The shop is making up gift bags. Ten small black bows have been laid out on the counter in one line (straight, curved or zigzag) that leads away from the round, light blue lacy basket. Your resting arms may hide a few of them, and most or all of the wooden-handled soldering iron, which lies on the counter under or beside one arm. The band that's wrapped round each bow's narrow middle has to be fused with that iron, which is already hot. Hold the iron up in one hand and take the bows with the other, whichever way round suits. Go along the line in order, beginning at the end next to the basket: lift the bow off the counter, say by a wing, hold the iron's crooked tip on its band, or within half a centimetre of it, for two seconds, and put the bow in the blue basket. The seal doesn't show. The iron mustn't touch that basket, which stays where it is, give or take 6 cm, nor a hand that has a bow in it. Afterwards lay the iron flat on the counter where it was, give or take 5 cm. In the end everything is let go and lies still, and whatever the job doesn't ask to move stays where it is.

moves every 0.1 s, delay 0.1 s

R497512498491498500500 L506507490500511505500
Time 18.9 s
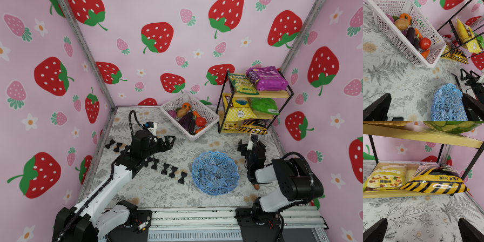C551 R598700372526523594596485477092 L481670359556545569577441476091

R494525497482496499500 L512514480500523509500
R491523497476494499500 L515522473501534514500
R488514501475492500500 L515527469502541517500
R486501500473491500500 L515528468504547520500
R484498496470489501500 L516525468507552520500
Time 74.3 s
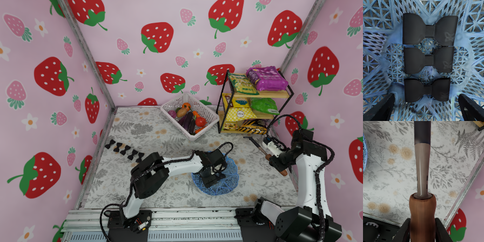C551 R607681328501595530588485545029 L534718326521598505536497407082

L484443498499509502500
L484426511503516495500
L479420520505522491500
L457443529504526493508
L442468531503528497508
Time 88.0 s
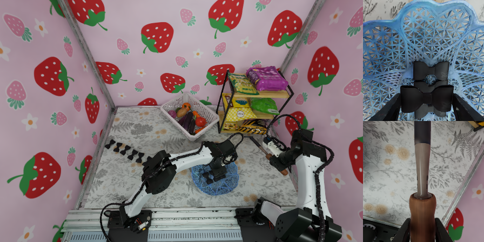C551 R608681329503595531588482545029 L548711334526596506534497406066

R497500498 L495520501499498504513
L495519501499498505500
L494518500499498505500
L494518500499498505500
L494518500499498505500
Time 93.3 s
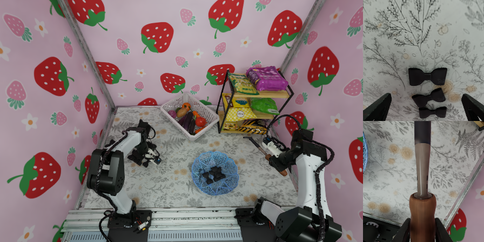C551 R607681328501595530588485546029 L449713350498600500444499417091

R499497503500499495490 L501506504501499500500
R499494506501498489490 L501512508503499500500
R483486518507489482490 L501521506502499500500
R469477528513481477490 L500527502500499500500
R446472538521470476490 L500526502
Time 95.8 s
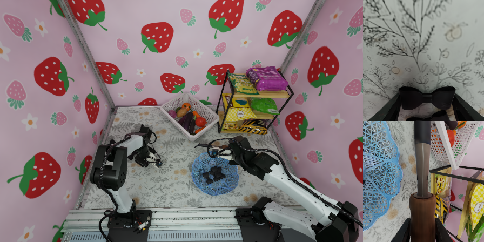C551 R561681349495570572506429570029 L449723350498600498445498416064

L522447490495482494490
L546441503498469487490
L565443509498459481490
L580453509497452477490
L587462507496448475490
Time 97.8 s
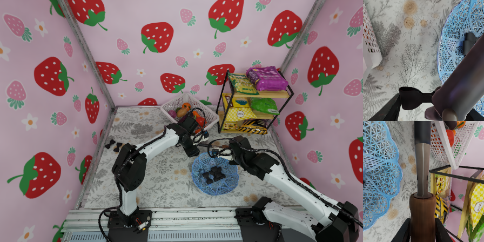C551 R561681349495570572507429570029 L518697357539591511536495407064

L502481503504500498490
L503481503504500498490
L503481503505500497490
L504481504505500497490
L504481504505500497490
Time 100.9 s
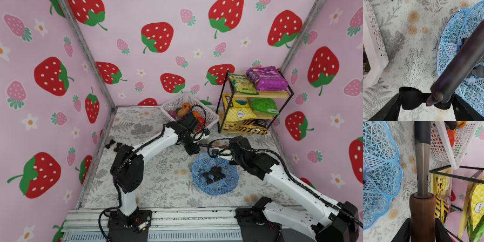C551 R561681349495570571507429570029 L519692358541590514536498407064

R504498501499496499490 L493503497501501500490
R507496501498491498490 L486504494501503500490
R529502493492500499490 L466505487500500500490
R550508485487510500490 L451504483500497501490
R552499477480519504490 L454503479498493502490
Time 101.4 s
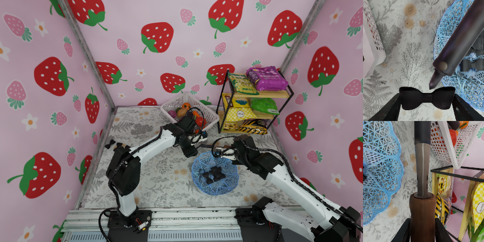C551 R566681348494572569507432573029 L513693354540591513535498406064

R542487472476522508490 L468502477497492503490
R540478471477528515490 L499506471495493507490
R546480469479535520490 L520513463492494511490
R553499466478539522490 L547514456491496513490
R549512465478538524490 L561512458492496513490
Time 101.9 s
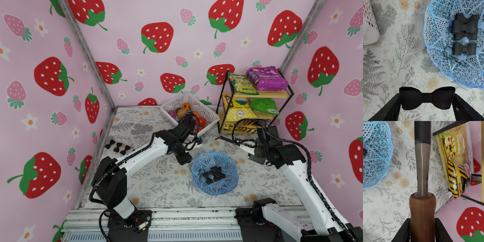C551 R587673341507585553545450574029 L509691342535593513538499408064

R542520468481533524490 L574517466495497509490
R538521471485531523490 L579523472497498505490
R527516478490523518490 L555541481498496505490
R516514483493516515490 L531555487497495506490
R502510489495507511490 L507559494497494507490
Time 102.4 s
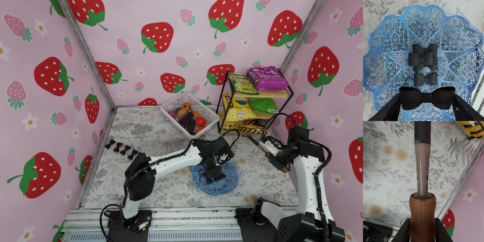C551 R608679330508594534584475548029 L541696327530595508531498405064

R494508493496502509490 L500557499498495506490
R492507494496499508490 L496549501498496505490
R492507494496499507490 L495541501498497504490
R493507494496499506490 L496531501499497503519
R493507494496499506490 L496525501499497503519
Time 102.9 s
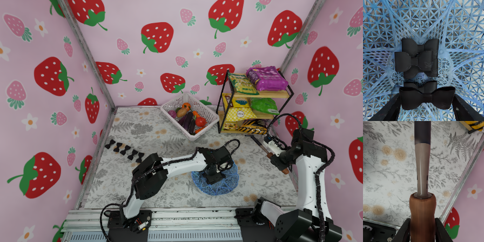C551 R609679330506594533587479544029 L541710326525597507534498406066

R494506495496499505490 L496521501499497503514
R495505496497499504490 L496520500498498504500
R497503497 L494520500498498504500
R498501498 L494521499498498505500
L494520499498498505500
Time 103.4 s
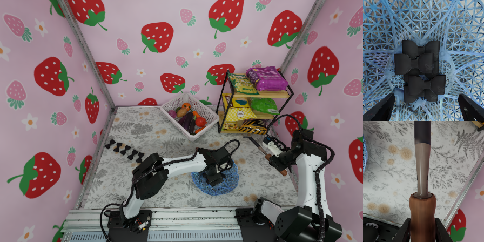C551 R608681329501595530588485545029 L541711326526596508534498406082

L494518499498498504500
L495511499499498503500
L498504500
hold
hold
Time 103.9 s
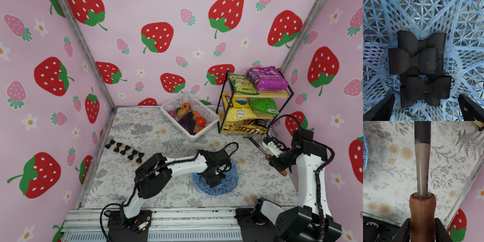C551 R607681328500595530588485546029 L540716326522597506536498407082

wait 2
L492493497498501503500
L483486494497502506500
L481466496497505505500
L482446501499509501500
L477433512502514496500
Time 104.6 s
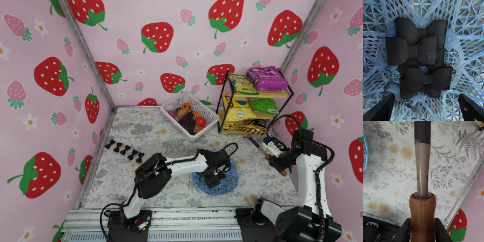C551 R607681328500595530588485546029 L536715325516599504535498406082

L467428521503517492500
L446446528503519494508
L432467529502521497508
L421489523500523500506
L418500518499525502500
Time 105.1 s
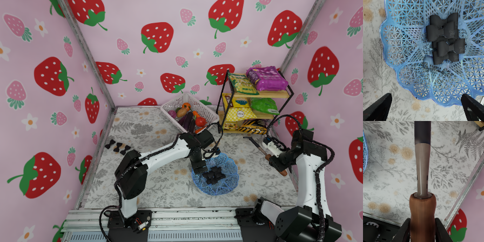C551 R607681328500595530588485546029 L519696337523597506522501402090

L419503513500526501500
L420502510500526499500
L421501509501526498500
L423502510501526498500
L424504511502525498500
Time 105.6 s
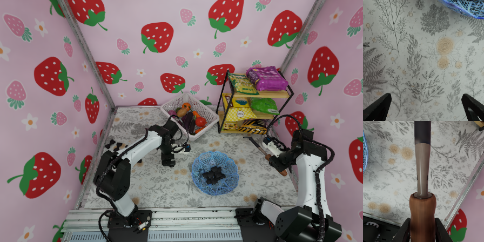C551 R607681328500595530588485546029 L484701347519598500503499400091

L425506512502524498500
L427510512501521498500
L429515513500518498500
L439522509497514498500
L448522508496511497500
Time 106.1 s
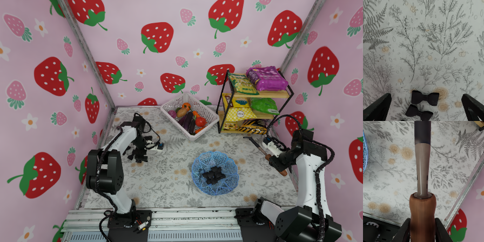C551 R607681328500595530588485546029 L450706355517599499489501401091

L466513508499508496500
L478506507500507496500
L492500503501506496500
L500497501500505497500
L503496499500503497500
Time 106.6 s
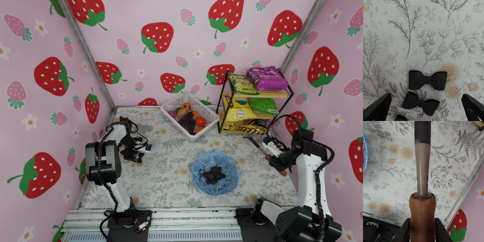C551 R607681328500595530588485546029 L437713358517598495484498401091

L504496498499502497500
L503496497499502497500
L503496497499502497500
L503496497499501497500
L504497496498501497500
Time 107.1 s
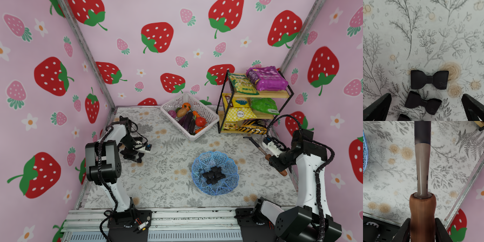C551 R607681328500595530588485546029 L437713359518598496482500402091

L503498496498500497500
L502499496
L500500497
hold
hold
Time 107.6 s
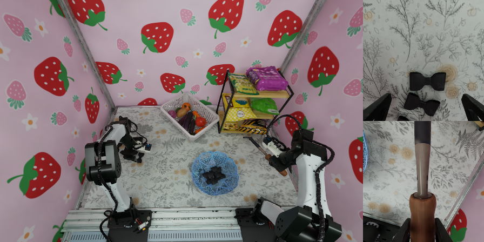C551 R607681328500595530588485546029 L438712358520598495482499402091

hold
hold
R500497503501499494490 L499507504502500501500
R499494506501498488490 L499514508504500501500
R483485518507489481490 L499522505503500501500
R471479528512482477490 L499528501501500501500
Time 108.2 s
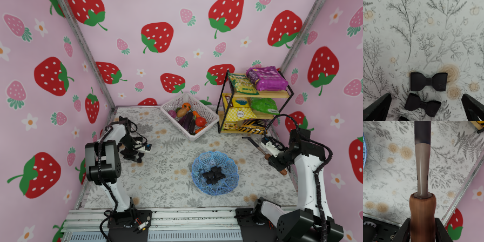C551 R606680329505595531584480550029 L438713358520598496482500402091

R450475539519472476490 L499525500
R438475546525466476490 L499520503
R428483546528463479490 L498515503502500501500
R425489544530464482490 L499513502501500501500
R437498535527470486490 L499510500
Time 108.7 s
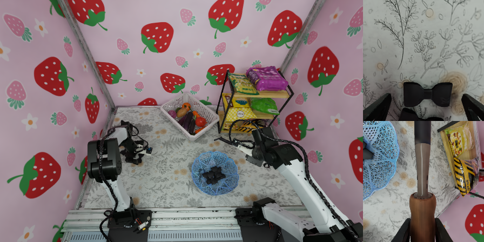C551 R579676341505585553540449576029 L438721358521598495482498402091

R446502529524474489490 L499508500
R465503523519484493490 L499505500
R477501520516490495490 L499504500
R487493518513496498490 L499504500
R493488516511499500490 L499504500
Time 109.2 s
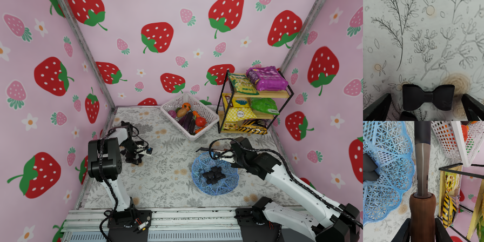C551 R562684345495576565507435576029 L438722358521598495482498402091

R496486515509501501490 L499504500
R497487513508502501490 L499503500
R498488512507502501490 L499502500500500501462
R498489511507502500490 L499502500500500501462
R498490510506502501490 L499502501500500501480
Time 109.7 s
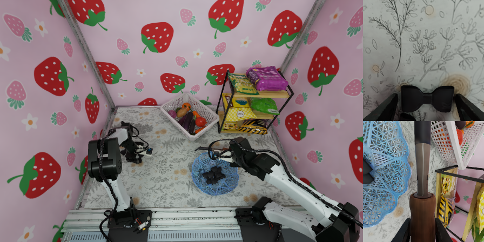C551 R561683346495573568506432573029 L438722357521598494482498402069

R498492507505501501490 L499502501500500501490
R499494504503501501490 L499502501500500501490
R499496502 L498502501500500501490
R499498500 L499493493496499500490
L501484485493499500490
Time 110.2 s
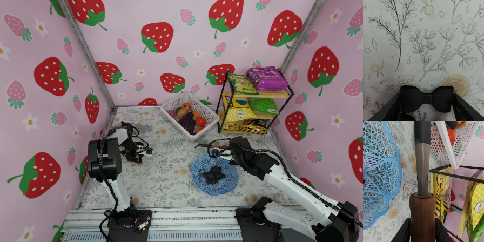C551 R561681349495570572507429570029 L438722357521598494482498402064

L508467491495494499490
L515449499497489498490
L533441506501482495490
L551440507504477492490
L572451498502475489490
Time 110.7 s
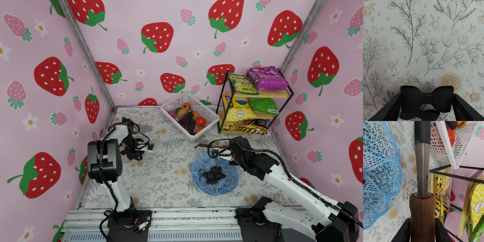C551 R561681348495570572506429570029 L442713359521598495491497400064

L582461493500473487490
L587468491500472486490
L587470492500471486490
L585468496502471485490
L585467498504472485490
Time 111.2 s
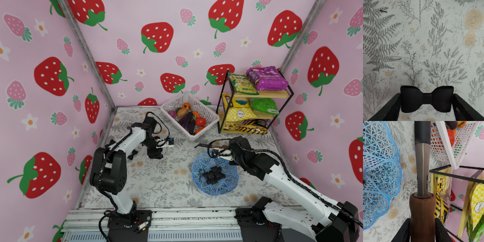C551 R561681348495570572507429570029 L473704356529596502515497401064

L579469495504476486490
L574472491504481488490
L562475499504486491490
L556476508504490492490
L546477518504493494490
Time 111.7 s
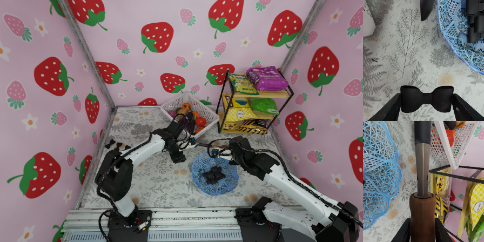C551 R561681349495569572507428569029 L502700350537593508532496405064

L539481522504494495490
L531483517504496496490
L527482513503498497490
L522479510503499497490
L518476509503499497490
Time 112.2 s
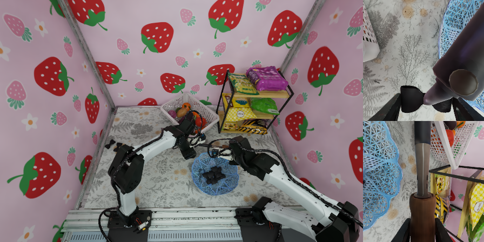C551 R561681349495569572507428570029 L514699355538592511535496407064

L511474505503499497490
L507473504503499497490
L506477502503499497490
L505480501503500497490
L505482501503500497490
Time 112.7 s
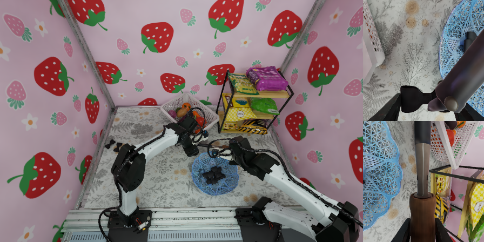C551 R561681348495570572507429570029 L517696357539591512536497407064

L505482501503500497490
L505482501503500497490
L505482501503500497490
L505482502503500497490
L504484502503500497490
L502488501502500498490
L500492500
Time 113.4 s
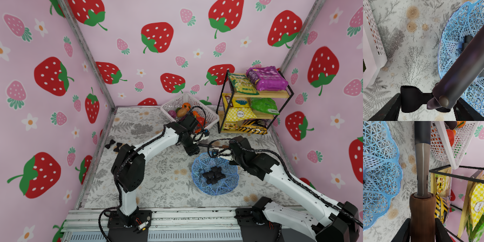C551 R561681348495570572507429570029 L518694358540591513536498407064

L500494500
L500496500
L501498500
hold
hold
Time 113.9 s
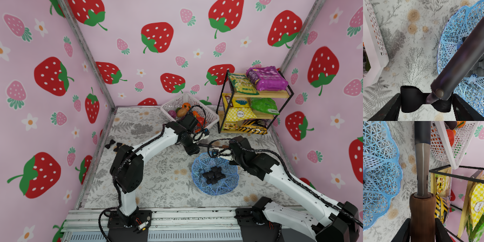C551 R561681348495570572507429570029 L518692358541590514536498407064

hold
hold
hold
hold
hold
hold
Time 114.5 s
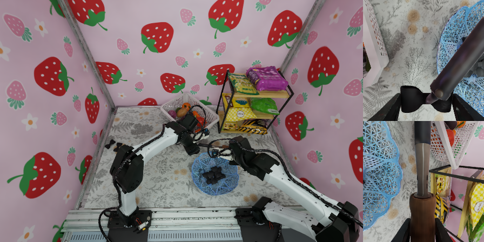C551 R561681348495570572507429570029 L518692358541590514536498407064

hold
hold
hold
hold
hold
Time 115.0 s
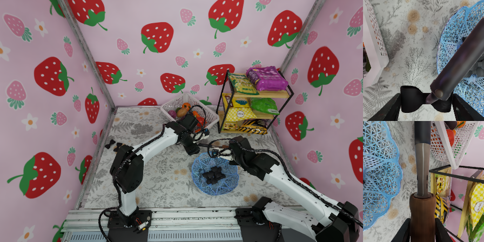C551 R561681348495570572507429570029 L518692358541590514536498407064

hold
hold
hold
hold
hold
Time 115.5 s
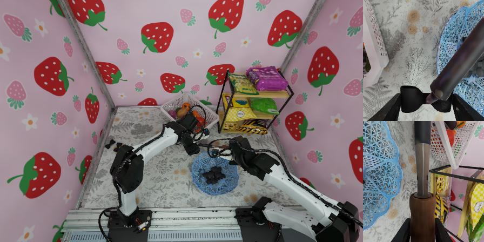C551 R561681348495570572507429570029 L518692358541590514536498407064

hold
hold
R502498501499495499490
R504496502498490499490
R526501498493498501490 L492503497
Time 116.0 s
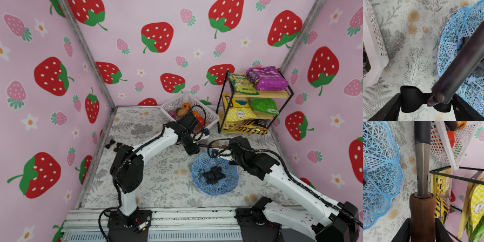C551 R560681349494570571505429570029 L518692358541590514536498407064

R548507495489508502490 L485505494501501499490
R559507491482519506490 L471506488500498501490
R558507488476526509490 L462504484499496502490
R557505478474532515490 L477501483498494504490
R558509467473537520490 L495502481497494506490
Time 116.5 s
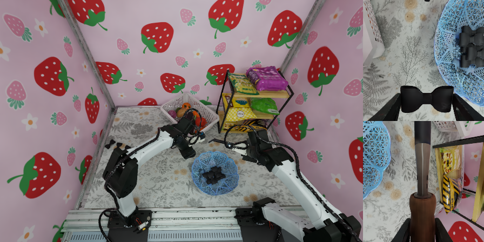C551 R581680349504580560527441576029 L511693353539591513538497407064

R551512455474538523490 L522508474494496510490
R540512451476536525490 L541510466492497514490
R528511452481531524490 L557511466492498515490
R524510454485528523490 L560516465492497517490
R516509462489522518490 L571520474495497512490
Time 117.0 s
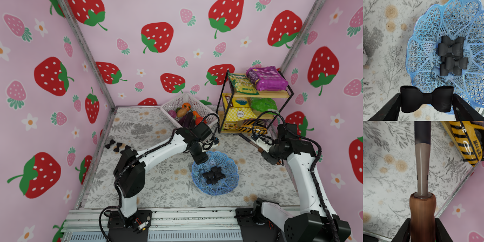C551 R604679337509592538575468559029 L529691342532594510536497407064

R509508470492516515490 L582521483499498506490
R498507480495508511490 L560536489500498504490
R492506487496502509490 L532552491499497506490
R490505490497500507490 L502559493498497509490
R490505491497500507490 L496556500499497508490
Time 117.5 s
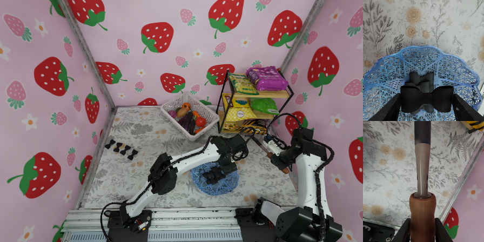C551 R610680330506594533587479545029 L558699332530595507533497406064

R491505491497500506490 L493549502499497507490
R492505491497500506490 L492542503499498506490
R493505492497500505490 L493532503499498505519
R495504494497500503490 L493526503500498504519
R496504496 L494522503500499504514
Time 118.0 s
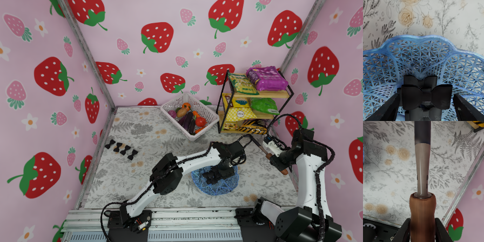C551 R608680329502595531588483545029 L557709332526596506535497406075

R498503498 L493521503500499504500
R499503499 L493518503500499504500
R500502500 L492518503499499505500
R500502500 L492518502499499505500
R500502500 L492517502499499505500
